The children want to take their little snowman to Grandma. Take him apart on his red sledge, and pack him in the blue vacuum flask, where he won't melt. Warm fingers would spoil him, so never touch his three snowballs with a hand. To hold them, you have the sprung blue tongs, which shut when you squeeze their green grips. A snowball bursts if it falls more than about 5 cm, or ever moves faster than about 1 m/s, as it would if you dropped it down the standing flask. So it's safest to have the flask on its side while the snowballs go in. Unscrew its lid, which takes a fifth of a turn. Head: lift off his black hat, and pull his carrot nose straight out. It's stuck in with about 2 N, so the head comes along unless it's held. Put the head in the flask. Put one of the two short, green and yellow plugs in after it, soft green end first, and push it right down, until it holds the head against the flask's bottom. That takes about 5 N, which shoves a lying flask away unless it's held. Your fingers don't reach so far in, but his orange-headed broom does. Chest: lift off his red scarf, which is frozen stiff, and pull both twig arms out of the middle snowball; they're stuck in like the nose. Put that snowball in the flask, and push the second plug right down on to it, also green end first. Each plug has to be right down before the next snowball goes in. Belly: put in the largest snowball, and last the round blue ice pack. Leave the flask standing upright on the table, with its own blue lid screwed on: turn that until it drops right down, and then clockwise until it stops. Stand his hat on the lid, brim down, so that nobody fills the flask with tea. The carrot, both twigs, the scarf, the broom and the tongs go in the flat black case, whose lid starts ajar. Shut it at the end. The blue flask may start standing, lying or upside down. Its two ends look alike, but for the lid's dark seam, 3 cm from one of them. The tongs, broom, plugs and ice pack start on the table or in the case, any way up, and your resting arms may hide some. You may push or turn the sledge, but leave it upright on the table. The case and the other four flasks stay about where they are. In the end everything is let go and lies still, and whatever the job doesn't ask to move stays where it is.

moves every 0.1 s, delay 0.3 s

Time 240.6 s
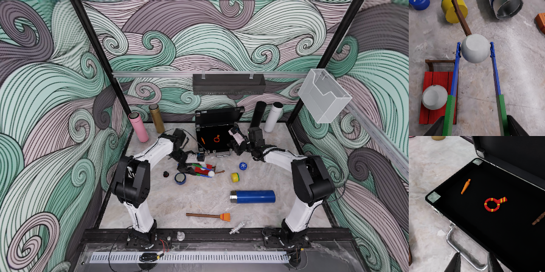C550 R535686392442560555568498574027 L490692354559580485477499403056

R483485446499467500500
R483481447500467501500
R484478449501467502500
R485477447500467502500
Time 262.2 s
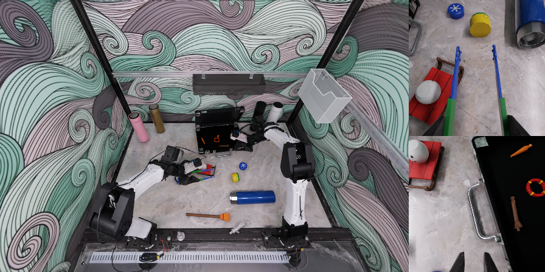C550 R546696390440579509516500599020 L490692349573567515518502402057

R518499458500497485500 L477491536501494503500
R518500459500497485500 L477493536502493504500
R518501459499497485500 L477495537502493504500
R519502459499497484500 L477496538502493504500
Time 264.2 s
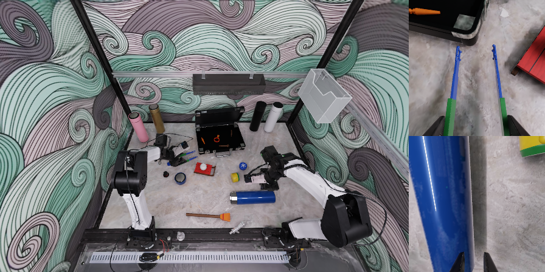C550 R571699333496600506503494600020 L469712384560573531542505409057

R507503487497501495500 L496508504
R506503486498500495500 L496510503
R506502486498500495500 L496510502
R506503487498500495500 L497510503
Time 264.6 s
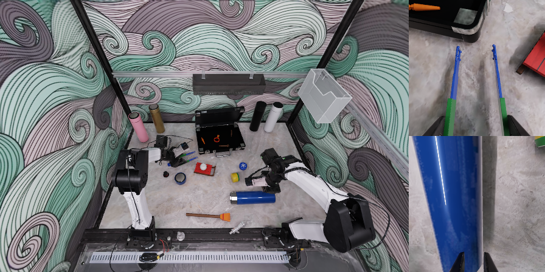C550 R573700331499600506503494600020 L469713385560573533542506409057

R506502490498501495500 L497508503
R504502492498501496500 L496505503
R503501494498501497500 L496503502
R503501495498501498500 L496503502
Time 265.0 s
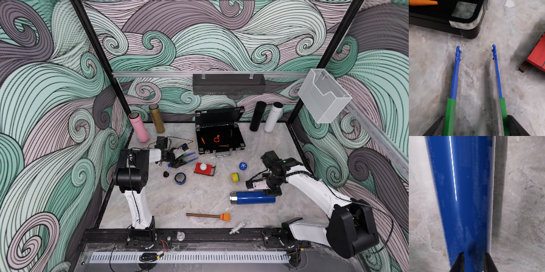C550 R574700328502600506502494600020 L469716385560573533542506409057

R503502495497501498500 L496503502
R503502495497500498500 L496503502
R502502496498500498500 L497503501
R502502497 L499502500
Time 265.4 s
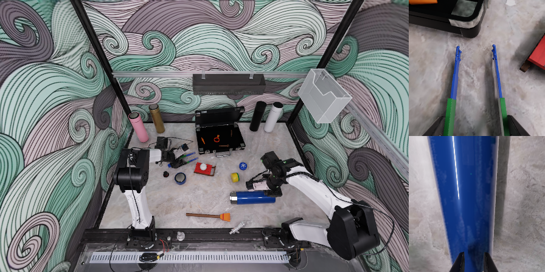C550 R574700328503600506502494600020 L469716385560573533542507409057

R501501498
hold
hold
hold
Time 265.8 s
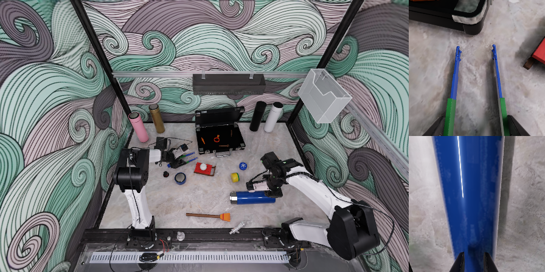C550 R575700327504600505502495600020 L468717385560573534542507410057

hold
R499500501500500500540 L500500500500500500519
R499500501500500500540 L500500500500500500519
R499500501500500500540 L500500500500500500510
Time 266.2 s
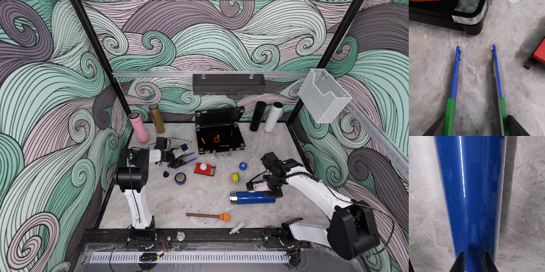C550 R575700327505600504502496600020 L468717385560573534542507410057

R500500501500500500526
R500500501500500500517
hold
hold
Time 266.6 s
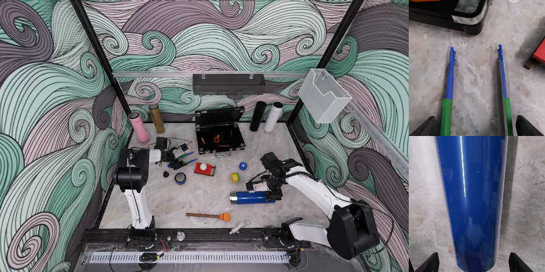C550 R575700327505600504502496600081 L468717385560572534542507410076

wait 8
R499506501 L499485498500501499500
R498514501501498501500 L497470496
R497520501501497501500 L496456495501502498500
R497527499500497501500 L505444493502503496500
R496530501501497502500 L515440491501503495500
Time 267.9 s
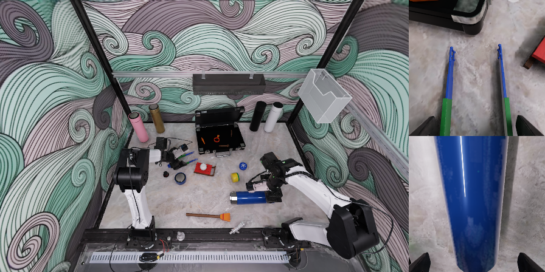C550 R574701327505600504502496600085 L468717384560573532542505409076

R496525502502497502500 L519452488499503494500
R496522503502497502500 L523463485498503495500
R495520505502497502500 L526469484498503496500
R496516503502498502500 L530470484500503496500
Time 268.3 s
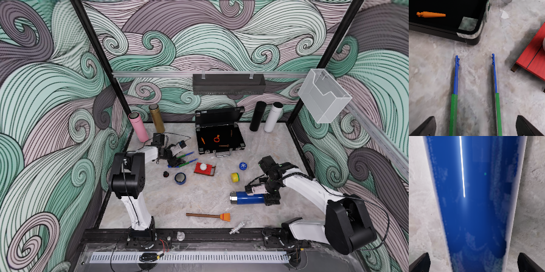C550 R575710326505600502501498600085 L468704383561572533541506409076

R496511501501498502500 L531469485502503496500
R496505501502498502500 L533472484502503496500
R497503500501498502500 L534477482500503496500
R497503498 L538482481500503496500
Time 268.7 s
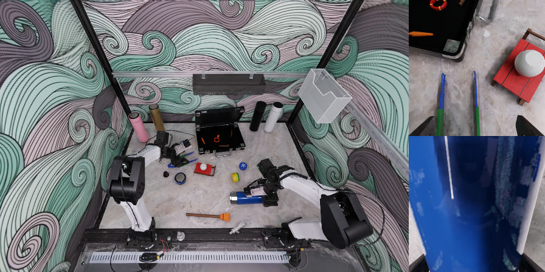C550 R574714327505600503501497600085 L477698379564571529537505407076

R498503497 L539483482501502495500
R498502497 L540486483501502495500
R498501498 L540485485502502495500
R498500500 L540486488503501494500
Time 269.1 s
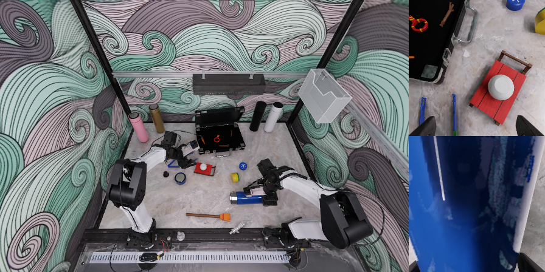C550 R574714327504600504500496600085 L489696372568570524531502405076

L540487487503501494500
L540489488503501494500
L540490489504501493500
L540494490504501493500
